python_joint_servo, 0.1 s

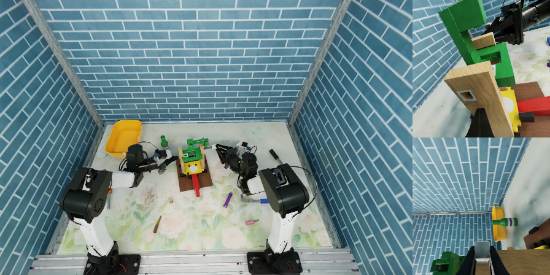R joints 16 109 39 70 -25 90, 439 -110 159, 76 65 0, 0 -1 -100, 16. L joints -11 108 47 42 55 35, 400 83 137, 37 -91 -18, -90 -30 -33, 0. Camera -126 -45 914, 64 -1 -77, -2 -100 0
right.servo_j([0.275, 1.908, 0.688, 1.224, -0.436, 1.562])
right.gripper.move(0.016)
left.servo_j([-0.198, 1.882, 0.826, 0.739, 0.957, 0.603])
left.gripper.move(0.000)

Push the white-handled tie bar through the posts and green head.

right.servo_j([0.277, 1.912, 0.678, 1.246, -0.444, 1.572])
right.gripper.move(0.012)
